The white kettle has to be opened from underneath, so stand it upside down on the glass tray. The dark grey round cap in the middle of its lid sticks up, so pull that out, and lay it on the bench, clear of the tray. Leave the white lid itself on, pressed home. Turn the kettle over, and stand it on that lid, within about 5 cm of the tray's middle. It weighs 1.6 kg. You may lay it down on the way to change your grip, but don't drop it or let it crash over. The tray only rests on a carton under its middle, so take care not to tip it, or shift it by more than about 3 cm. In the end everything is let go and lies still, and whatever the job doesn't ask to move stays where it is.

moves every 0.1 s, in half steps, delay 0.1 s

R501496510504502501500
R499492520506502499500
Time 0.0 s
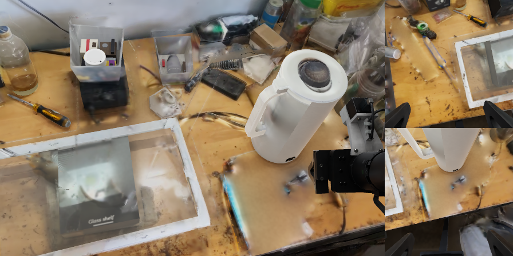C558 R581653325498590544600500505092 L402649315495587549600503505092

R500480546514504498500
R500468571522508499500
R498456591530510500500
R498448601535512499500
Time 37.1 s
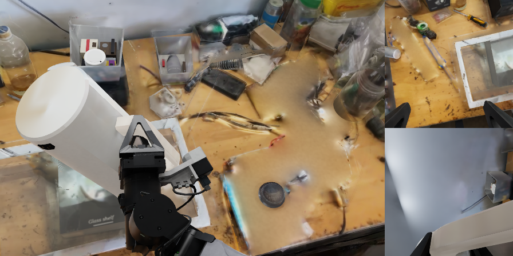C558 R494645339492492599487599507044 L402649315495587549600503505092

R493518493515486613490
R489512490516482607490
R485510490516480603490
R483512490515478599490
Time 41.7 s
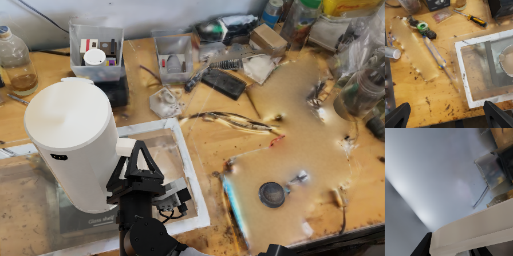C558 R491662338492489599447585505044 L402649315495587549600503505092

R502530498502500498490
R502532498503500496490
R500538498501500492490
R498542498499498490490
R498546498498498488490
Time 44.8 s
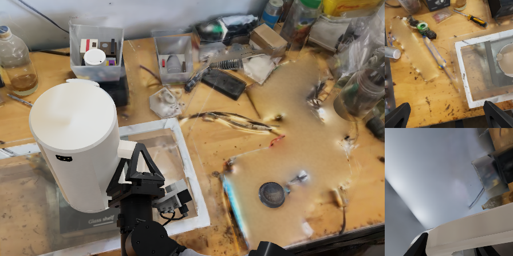C558 R491666338491489599452587505055 L402649315495587549600503505092

R511498451
R517496434
R524494431499506504500
R527490449499508504500
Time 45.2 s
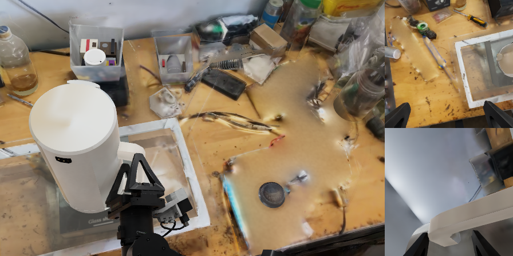C558 R490668330486491599455589501055 L402649315495587549600503505092

R541470465503512510500
R552452473504516517500
R554448471503516519500
R548454472503514519500
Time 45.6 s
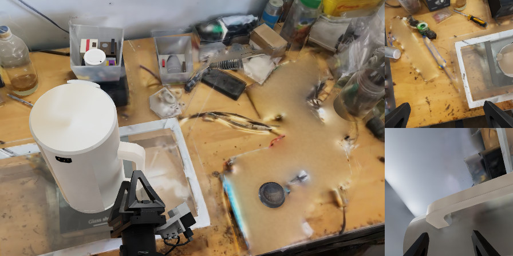C558 R492668325485492599457590501055 L402649315495587549600503505092

R543462478502514516500
R540466485502514514500
R538466485502514514500
R538466485502512514500
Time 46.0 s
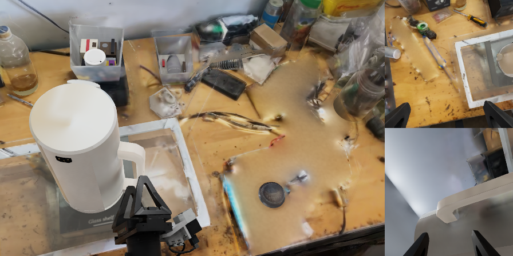C558 R494666322486492599457590501055 L402649315495587549600503505092

R539466483502512516500
R539466483502512516500
R536468487502512516500
R533472492502512516500
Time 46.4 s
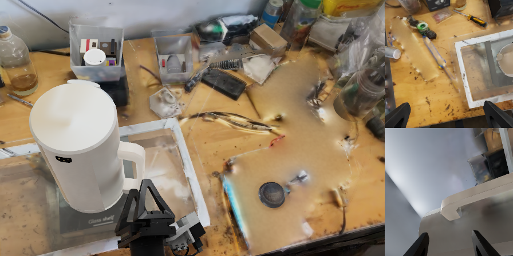C558 R495665320485491599457590502055 L402649315495587549600503505092

R531472496500512516500
R529474496500512516500
R529474496500512516500
R527478496500512514500
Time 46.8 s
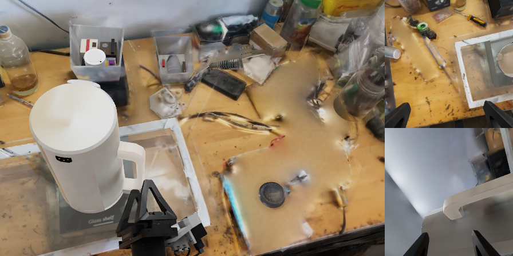C558 R496664320486491599456590502055 L402649315495587549600503505092

R523480497500510512500
R516486498501508510500
R510492499501504506500
R504498499
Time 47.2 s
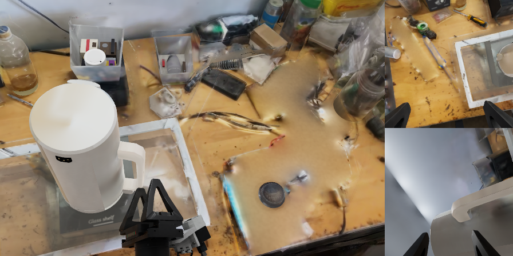C558 R499662319491490599451587505055 L402649315495587549600503505092

hold
hold
hold
hold
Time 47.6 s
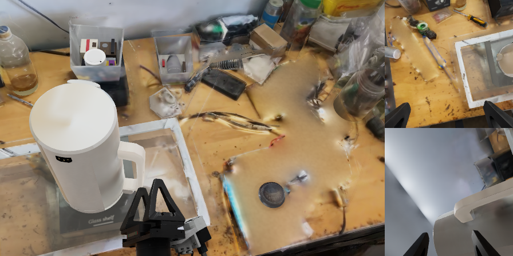C558 R500662319492490599450586505055 L402649315495587549600503505092

R496502501
R496502501
hold
hold
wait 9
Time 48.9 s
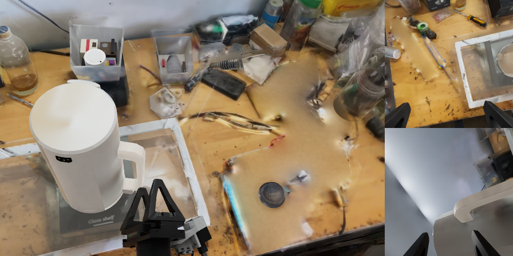C558 R499662319492489599450587505055 L402649315495587549600503505092

hold
hold
hold
hold
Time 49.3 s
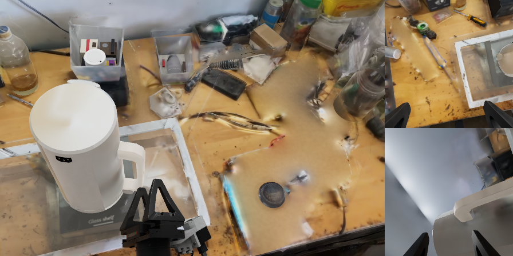C558 R499662319491489599450587505055 L402649315495587549600503505092

hold
hold
hold
hold
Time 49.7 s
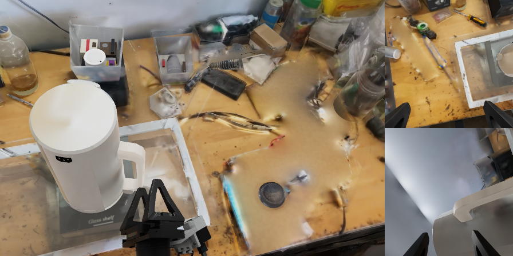C558 R499662319491489599451587505055 L402649315495587549600503505092

done
